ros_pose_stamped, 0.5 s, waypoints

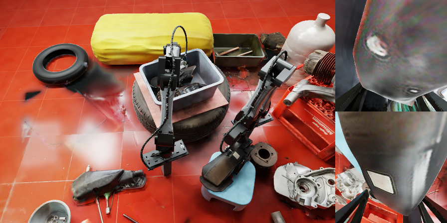R -100 -125 166, -26 -8 -96, 92 27 -28, 93. L 410 15 254, 2 -12 -99, -91 -42 3, 86. Camera -410 397 1207, 54 -21 -82, -39 -92 -1
right_pose: {position: {x: -0.0999, y: -0.1251, z: 0.1658}, orientation: {x: -0.594, y: -0.793, z: 0.113, w: 0.081}}
right_gripper: {position: 0.0927}
left_pose: {position: {x: 0.4098, y: 0.0147, z: 0.2543}, orientation: {x: 0.841, y: -0.538, z: 0.041, w: 0.045}}
left_gripper: {position: 0.0859}

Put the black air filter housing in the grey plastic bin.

right_pose: {position: {x: -0.0997, y: -0.1252, z: 0.1657}, orientation: {x: -0.593, y: -0.793, z: 0.114, w: 0.079}}
right_gripper: {position: 0.0411}
left_pose: {position: {x: 0.4069, y: 0.0146, z: 0.2483}, orientation: {x: 0.841, y: -0.537, z: 0.032, w: 0.046}}
left_gripper: {position: 0.0932}
